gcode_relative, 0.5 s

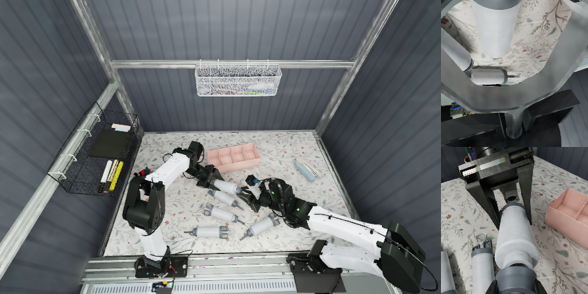R 234 -20 179, 50 76 -41, 84 -55 0, 31. L 289 70 148, -17 -74 -65, 88 -41 23, 43. Camera -127 74 900, 64 -1 -77, -2 -100 0

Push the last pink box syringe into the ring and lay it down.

T1 G91 G1 X0.2 Y-0.5 Z0.3 A-3.6 B2.6 C0.0 S20.0
T2 G91 G1 X-2.6 Y-5.4 Z3.0 A1.6 B-1.2 C-0.6 S28.0
